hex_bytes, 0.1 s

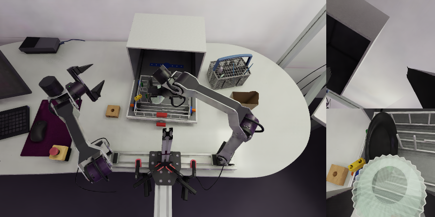R -7 680 454, -31 85 42, 95 26 17, 63. L -286 582 490, 54 11 83, -36 -87 35, 87. Camera 920, 1 88 48, 100 -1 0

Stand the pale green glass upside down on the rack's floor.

7D87E185B7807B57BCBEC7FA7FE800800800800048
